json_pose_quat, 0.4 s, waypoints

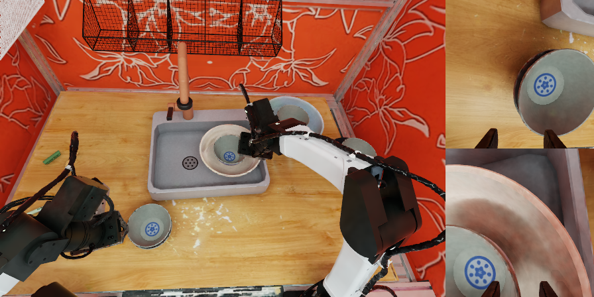R 424 -137 79, 42 13 -90, -8 -98 -18, 33. L 162 204 125, 29 -21 -93, 18 -95 27, 39. Camera 0 0 717, 56 -7 -83, -3 -100 7
{"right": {"position": [0.424, -0.137, 0.079], "rotation": [0.082, -0.972, 0.059, -0.210], "gripper": 0.033}, "left": {"position": [0.162, 0.204, 0.125], "rotation": [0.123, 0.977, 0.109, 0.135], "gripper": 0.039}}

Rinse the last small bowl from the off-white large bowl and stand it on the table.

{"right": {"position": [0.424, -0.137, 0.078], "gripper": 0.000}, "left": {"gripper": 0.038}}
